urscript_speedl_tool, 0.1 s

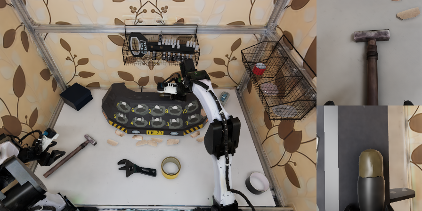R 66 686 636, -43 82 39, 6 -40 91, 30. L -453 767 385, 44 71 55, 75 4 -66, 64. Camera 881, 0 77 64, 100 0 0

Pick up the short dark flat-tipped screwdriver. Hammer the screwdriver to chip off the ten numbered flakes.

speedl(in_tool([0.000, 0.000, 0.000, 0.00, 0.00, 0.00]), a=5) # right
rq_move(171) # right
speedl(in_tool([0.000, 0.000, 0.000, 0.00, 0.00, 0.00]), a=5) # left
rq_move(76) # left
